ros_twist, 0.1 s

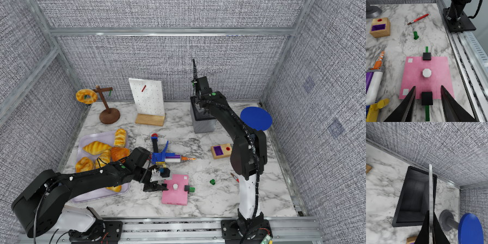R 537 -168 220, 72 -16 -68, 24 -86 45, 4. L 167 26 80, -7 -76 -64, -100 9 0, 44. Camera -128 -44 878, 63 -1 -78, -1 -100 0

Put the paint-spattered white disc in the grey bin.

right_twist: {linear: {x: 0.004, y: -0.001, z: -0.117}, angular: {x: 0.03, y: -0.02, z: -0.01}}
right_gripper: {position: 0.000}
left_twist: {linear: {x: 0.000, y: 0.000, z: 0.000}, angular: {x: 0.00, y: 0.00, z: 0.00}}
left_gripper: {position: 0.044}
